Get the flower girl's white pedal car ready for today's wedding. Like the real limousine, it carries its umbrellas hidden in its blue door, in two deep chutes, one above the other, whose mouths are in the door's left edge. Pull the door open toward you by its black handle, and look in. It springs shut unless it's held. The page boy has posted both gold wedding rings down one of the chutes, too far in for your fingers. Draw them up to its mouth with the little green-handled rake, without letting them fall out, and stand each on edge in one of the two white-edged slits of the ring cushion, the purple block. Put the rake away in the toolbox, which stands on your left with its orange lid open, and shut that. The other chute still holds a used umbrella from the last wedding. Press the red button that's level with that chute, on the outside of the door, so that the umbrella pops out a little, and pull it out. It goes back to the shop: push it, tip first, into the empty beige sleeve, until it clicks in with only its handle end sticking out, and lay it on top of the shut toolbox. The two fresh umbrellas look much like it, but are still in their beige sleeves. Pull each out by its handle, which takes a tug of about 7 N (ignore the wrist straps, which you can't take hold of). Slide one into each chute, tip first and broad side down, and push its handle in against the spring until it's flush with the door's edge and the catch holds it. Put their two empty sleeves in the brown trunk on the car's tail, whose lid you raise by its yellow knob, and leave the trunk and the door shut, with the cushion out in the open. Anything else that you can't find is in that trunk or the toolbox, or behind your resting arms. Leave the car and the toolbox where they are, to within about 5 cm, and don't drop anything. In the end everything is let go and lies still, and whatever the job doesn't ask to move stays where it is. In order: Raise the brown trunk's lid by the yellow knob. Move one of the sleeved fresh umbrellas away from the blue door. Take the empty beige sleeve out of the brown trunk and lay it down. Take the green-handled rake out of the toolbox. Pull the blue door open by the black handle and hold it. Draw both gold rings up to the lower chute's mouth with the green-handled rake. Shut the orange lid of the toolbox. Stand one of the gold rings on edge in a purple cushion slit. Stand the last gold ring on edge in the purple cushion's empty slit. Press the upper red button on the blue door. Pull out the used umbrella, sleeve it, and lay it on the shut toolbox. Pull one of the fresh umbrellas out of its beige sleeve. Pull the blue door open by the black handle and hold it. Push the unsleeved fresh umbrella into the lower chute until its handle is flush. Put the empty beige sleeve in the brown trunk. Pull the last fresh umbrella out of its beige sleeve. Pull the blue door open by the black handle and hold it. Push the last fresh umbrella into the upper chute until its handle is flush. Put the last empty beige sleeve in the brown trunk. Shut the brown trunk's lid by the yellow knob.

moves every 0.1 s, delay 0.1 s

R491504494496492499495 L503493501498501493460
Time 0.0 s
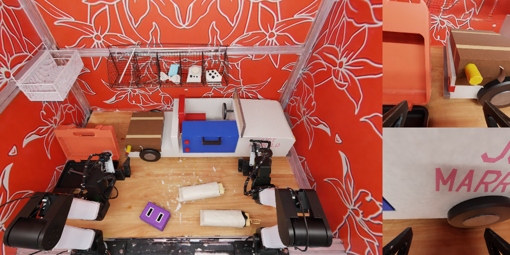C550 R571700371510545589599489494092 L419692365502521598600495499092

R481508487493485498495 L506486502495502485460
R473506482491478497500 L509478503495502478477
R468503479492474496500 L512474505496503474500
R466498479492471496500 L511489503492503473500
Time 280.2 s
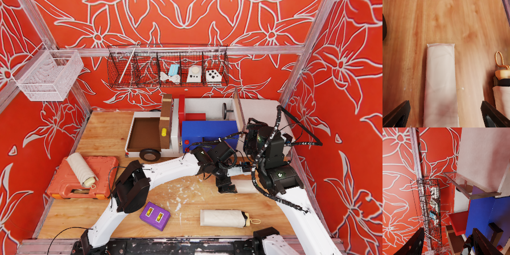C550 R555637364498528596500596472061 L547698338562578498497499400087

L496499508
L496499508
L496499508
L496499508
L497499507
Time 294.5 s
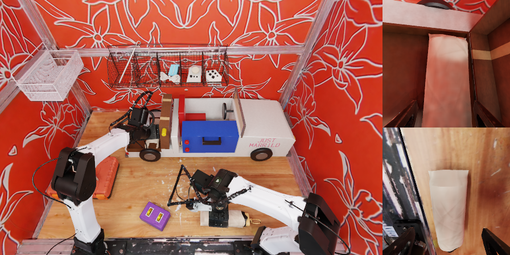C550 R525698306505600498505502600086 L453690401515577562598483498069

R506498496498498496500
R505498496498499496500
R502498498498499498500
R499498499499500499500
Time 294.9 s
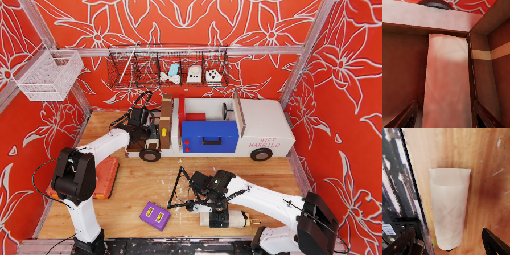C550 R526698306506600499504501600086 L453690401515577562598483498069

R497498501500500501500
R494499502501500502500
R495499502
R497499500
R499499499
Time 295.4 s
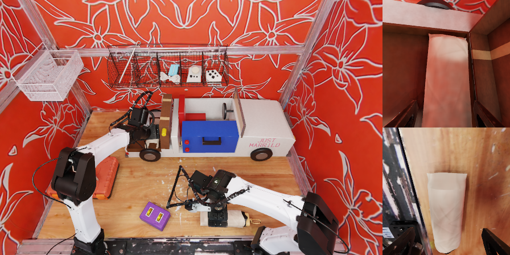C550 R524698307504600500503500600086 L453690401515577562598483498069

R501499498
R501498498
R501498497
R502499497
R502499497
R502498497
R502499497
R502499497
R502499497
R502499497
R502499497
R501498497
R502499498
R501499498
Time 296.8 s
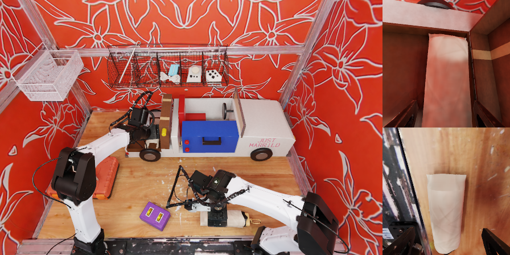C550 R524698308504600500503500600086 L453690401515577562598483498069

hold
hold
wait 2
R498514499499502500500
R495527499499503501500
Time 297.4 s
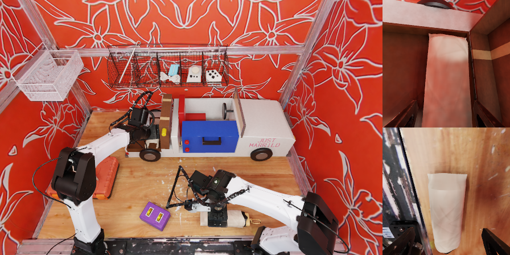C550 R524698307504600500503500600086 L453690401515577562598483498069

R495529499499503501500
R499530497
R499526497499502501500
R501526495
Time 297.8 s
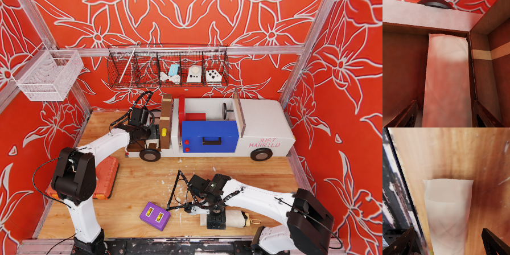C550 R524705307506600499504501600086 L453690401515577562598483498069

R500520496
R500517497499501500500
R500515497
R501516496
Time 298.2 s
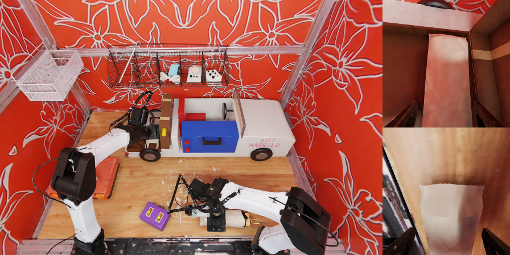C550 R524710306506600499505501600086 L453690401515577562598483498069

R503516496
R502512497
R501509498
R501507498
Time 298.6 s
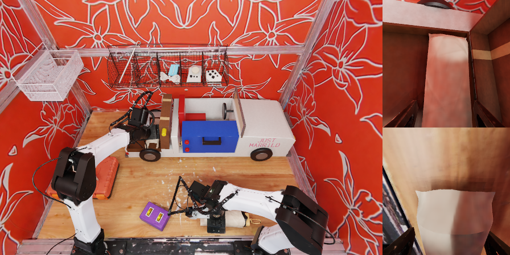C550 R525713306507600499505501600086 L453690401515577562598483498069

R499504500500501501500
R497501502501500502500
R498501502
R498502501
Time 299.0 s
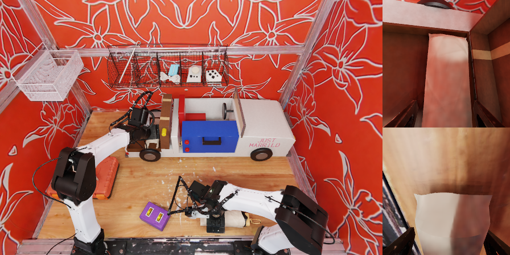C550 R524714306506600499505501600086 L453690401515577562598483498069

R499502501
hold
hold
hold
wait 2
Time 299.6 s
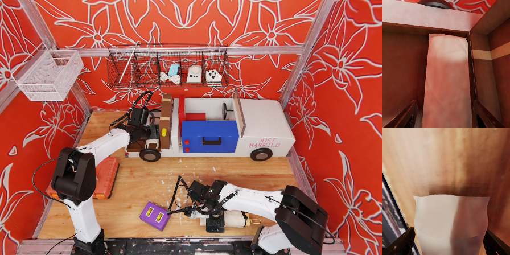C550 R523714306505600500505500600086 L453690401515577562598483498069

hold
R502501499
R501501499
hold
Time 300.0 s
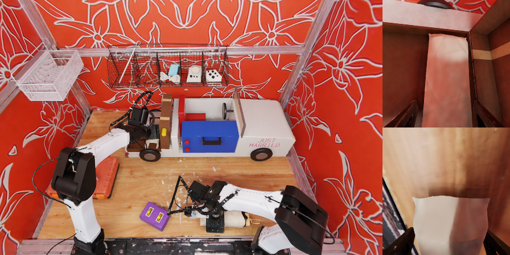C550 R523714306505600500505500600086 L453690401515577562598483498069

hold
R501500499500500500460
R501500499500500500460
R501500499500500500460
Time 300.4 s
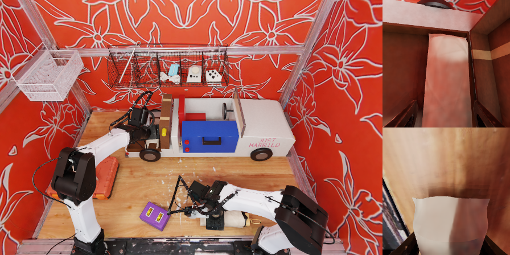C550 R523714307504600500505500600063 L453690401515577562598483498069

R501500499499500500460
R501499499499500500460
R501499499500500500460
R503485499499502499490
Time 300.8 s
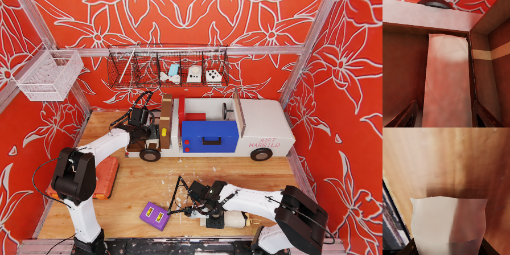C550 R523714307504600500505500600057 L453690401515577562598483498069

R506470499498505498490
R509458500498507498490
R506463510499515499490
R506476517499521499490
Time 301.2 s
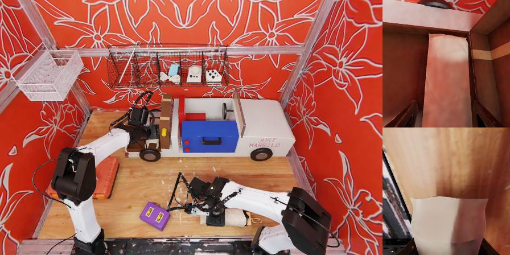C550 R524707308504600500508500600057 L453690401515577562598483498069

R508488521498526498490
R508492522498527498490
R507492523498528499490
R506491524498528500490
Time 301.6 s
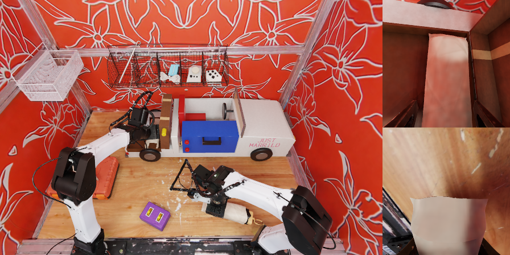C550 R526704316504600499536500593057 L453690401515577562598483498069

R506491524498528500490
R506491524498528500490
R507492521498528500490
R507492519499529500490
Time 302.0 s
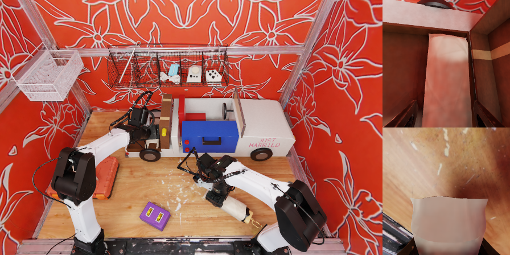C550 R528702323503600497558500582057 L453690401515577562598483498069

R508494514499529500490
R509495511498529500490
R510495509498529500490
R510495509498530500490
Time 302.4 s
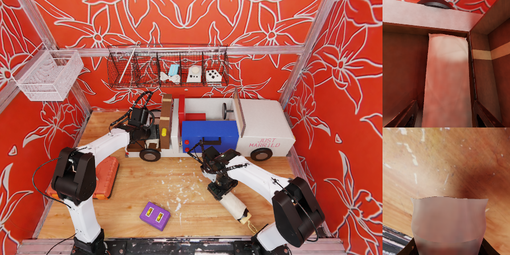C550 R532702328502600497578500562057 L453690401515577562598483498069

R509495509498530500490
R509495509498530500490
R509495509499529500490
R510495509499529500490
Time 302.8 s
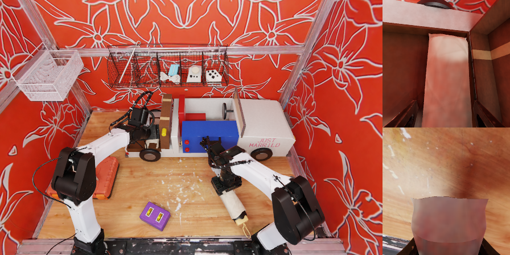C550 R536702332501600496594500534057 L453690401515577562598483498069

R509495509499529500490
R509495510499530500490
R509495511499530501490
R509496511499530501490
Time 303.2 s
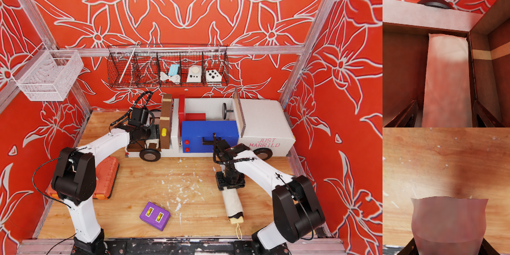C550 R540702334501600496600500507057 L453690401515577562598483498069

R509496511499530501490
R508496511500529501490
R507495511500526501490 L499486495499501501500
R505495511501523501490 L499472489
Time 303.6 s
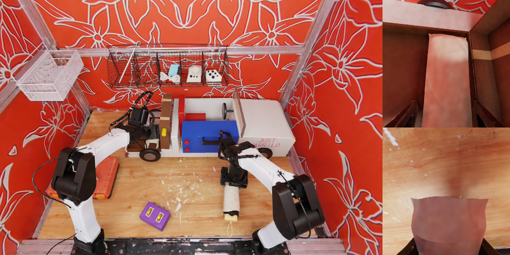C550 R544702336500600495598499482057 L453690400515577562598483498069

R503495511501521501490 L498459485499502501500
R502496509501516501490 L498460484
R503497509500518502490 L495464471502507499507
R504498509500520502490 L492474460504510498507
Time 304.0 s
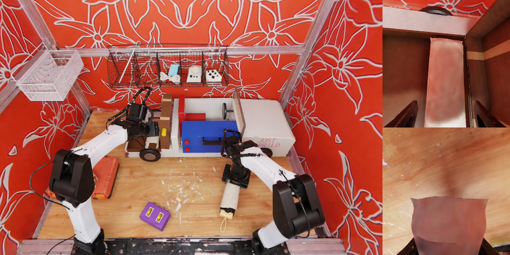C550 R546702337499600496593499463057 L452682398515578561599483498071

R504498508500519501490 L491484457503511499500
R503499506500519501490 L491490458504512499500
R503499505500518501490 L492492461505513499500
R504500504500519501490 L491495456504514499500
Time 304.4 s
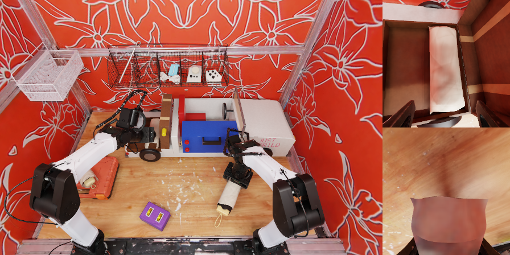C550 R548702339498600496585500447057 L449680384522577560598482488075

R504500503499515501490 L494492465504512498500
R504501501499516501490 L499491466506513498500
R505502499498517501490 L501495462506515498500
R505504499498519501490 L502500454505517498500
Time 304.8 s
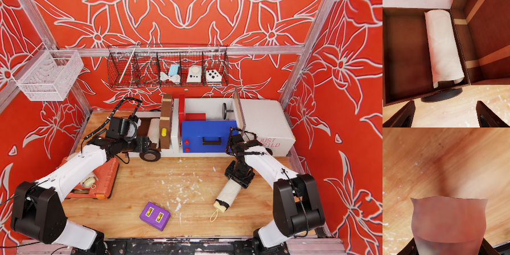C550 R549702339497600497577500436057 L448679374528576559596481478075

R504502499499515500490 L502498466505514498500
R504502500499516500490 L511497469506516497500
R505501501499519501490 L518501467507518497500
R506501502499518501490 L519504467506518498500
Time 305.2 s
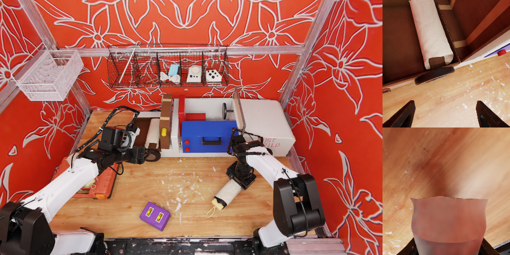C550 R551703339497600496567499425057 L448679363537574557592480466075

R507501502499521501490 L529503470509520497500
R506501502500523501490 L538502476511522496500
R505501502500519501490 L533502482509519496500
R504501502500519501490 L534504487509518496500
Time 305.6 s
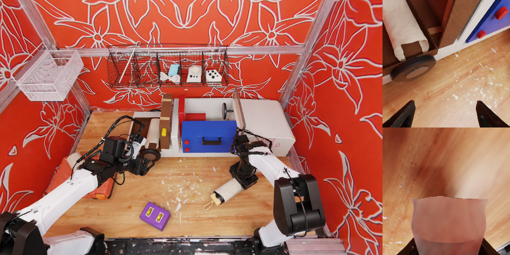C550 R554704339497600497549499413057 L457684353549570551583481447075

R504500503500519501490 L537504492509518496500
R505500503500520501490 L541510491508519496500
R506500502500520501490 L544514491507520496500
R506501502499521501490 L544512492508519496500
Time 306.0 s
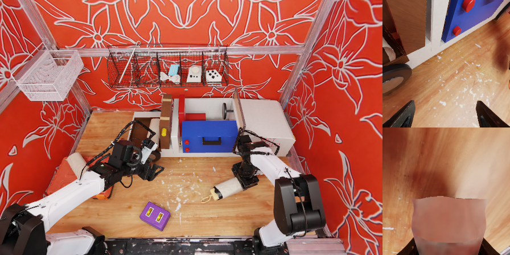C550 R555705340496600498536499407057 L467686352558567547574482435075

R505501502499520501490 L546509493509520495500
R505501504500520501490 L547505495510520494500
R505501505500520501490 L548502497511519494500
R506502505500520501490 L548498499512519493500
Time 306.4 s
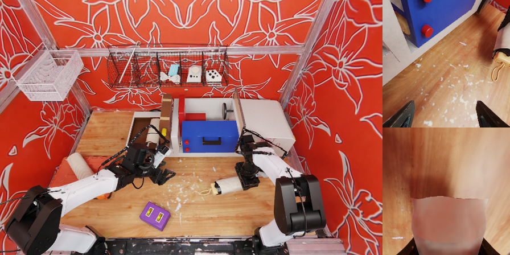C550 R557705341496600498518499402057 L480692350567564538561483422075

R505506503500516501490 L550496498512520492500
R504511502500512501490 L550495499513520491500
R503514501499510501490 L550498496512521492500
R502518501499507501490 L550501493511521492500
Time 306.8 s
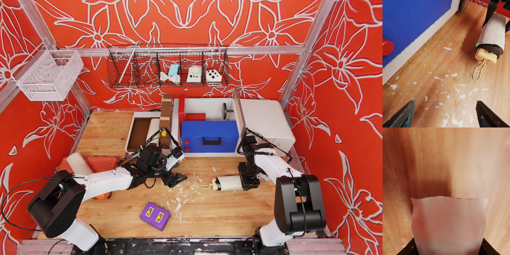C550 R559708341496600499503499400057 L495697349575559528544487411075

R500521501499504501490 L549502491511522492500
R500522501 L545501490511520492500
R499515502 L544501487511521492500
R499506505 L544502485510521491500
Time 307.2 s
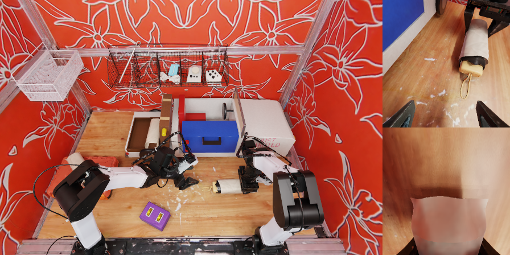C550 R559713339495600497501497400057 L507702347581556519529490405075

R500502505 L540501485510520491500
R500501504 L534503484508518492500
R500501503 L527502484506515494500
R500501503 L523500486505513495500
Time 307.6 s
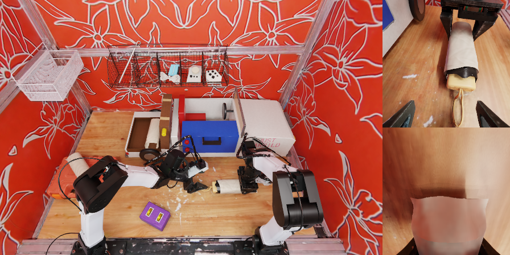C550 R559714340495600498500498400057 L518706344586551508512495401075

R500501502 L519500487505511495500
R500501502 L516500488504510496500
R500501502 L513501489503508496500
R500499503500501499490 L510499491502507497500
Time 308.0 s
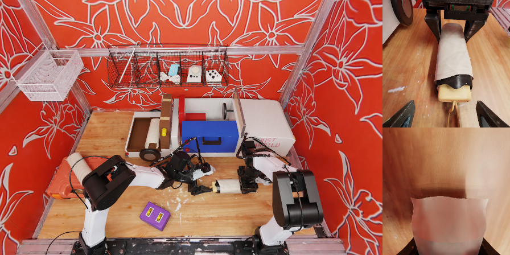C550 R559714340494600498500498400057 L523708342587549502504497400075

R500497505501499498490 L507496493502505497500
R501497505 L503493496502503497500
R502497505 L500493497502502498500
R502497505 L498492497
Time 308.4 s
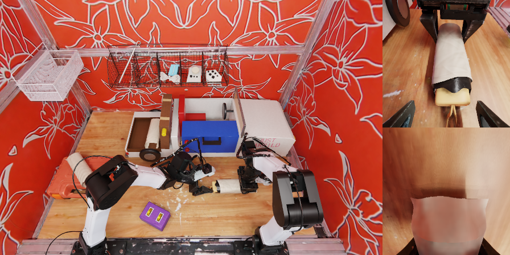C550 R559714340494600498500498400057 L524708341587549501503498400075

R502497505 L498493497
R502497505 L499493497
R502497505 L499493496
R502497505 L499492496
R502497504 L499492496
R502498503 L499492496
L499493496
L499493496
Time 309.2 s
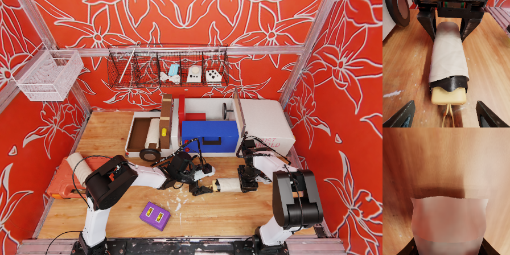C550 R559713341496600500500500400057 L524708341587549501503498400075

L499493496
L499493496
L499493496
L499493496
L500493497
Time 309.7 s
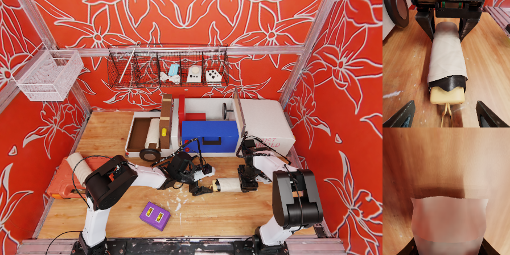C550 R559713342496600500500500400057 L524708341587549500501498400075

L500495498
L500497499
L500498499
L500498499
L500498499
L500498500
L500498500
L499498500
L500498500
L500498499
L500498499
L506503500501499499500
L510508501501498499500
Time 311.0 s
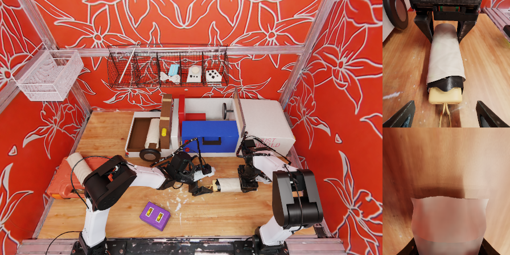C550 R559713341496600499500499400057 L524707341588548500501499400075

L514511501501497499500
L512514501
L510518502499497502500
L509518505499497502500
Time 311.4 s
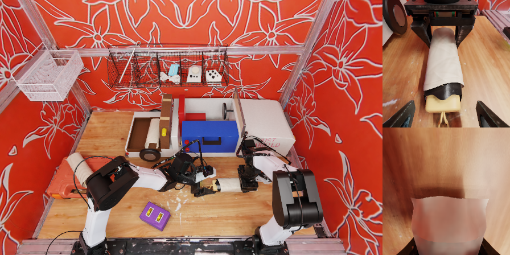C550 R559713341496600499500499400057 L526708339589546501500501400075

L510517506499497501500
L512516505499497501500
L512516504499497501500
L510513503499497501500
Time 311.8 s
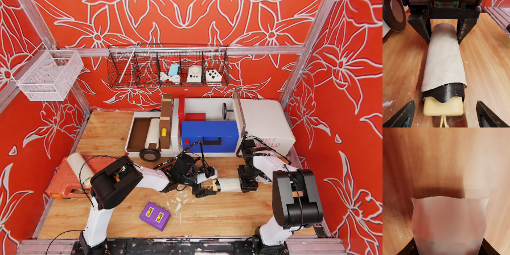C550 R559713341496600499500499400057 L528710340589547501501501400075

L507510504
L503508504499498501500
L501507504
L501507504
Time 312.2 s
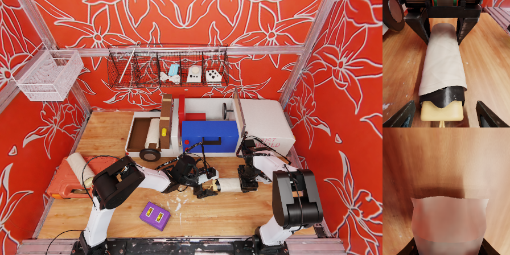C550 R559713341496600499500499400057 L529711340589546501501501400075

L501507504
L501507504
L501507504
L501507503
L501507503
L501506502
L501504503
L501503503
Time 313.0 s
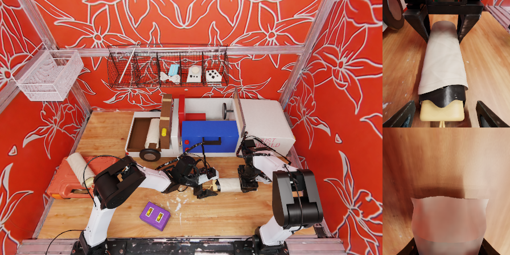C550 R559713341496600499500499400057 L529712340588547501501501400075

L501503503
L501503502
L501503502
L501504502
L501503502
L501504502
L501504503
L501503503
L501503503499499501460
L501503502499499501460
L501504502499499501460
L500504501499500501460
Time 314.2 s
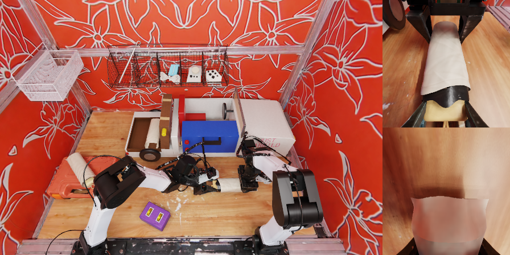C550 R560713341496600499501499400057 L529711340588547502502501400042

L500504501499500501460
L500504501499500501460
L501504500499500501460
R500501499 L496496499500501499490
R501502498499500499490 L491488499502502496490
R501502498 L485485498503503495490
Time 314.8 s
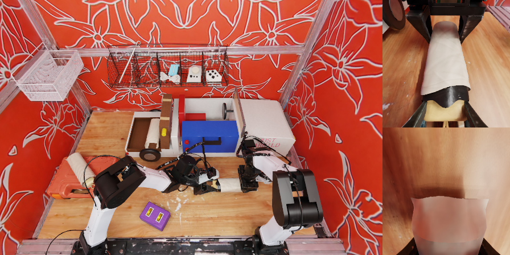C550 R560713341497600499501499400057 L529712340588547502501501400042

R501502498 L480483498503503495490
R504502498 L474483497504504495490
R507503498 L470482496504505495490
R511503499499502496490 L461484495504505495490
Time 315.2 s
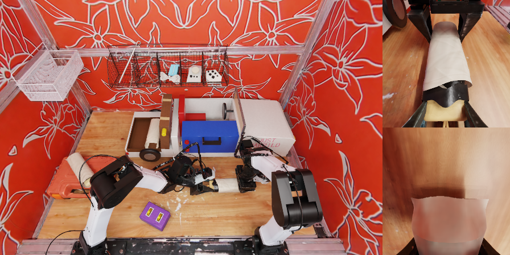C550 R557713341495600499503499400057 L523711340589546502501501400042

R508502499 L458485495504505496490
R506502498 L468485494504505496490
R506502499 L468487492502505496490
R506502499 L466490490501506497490
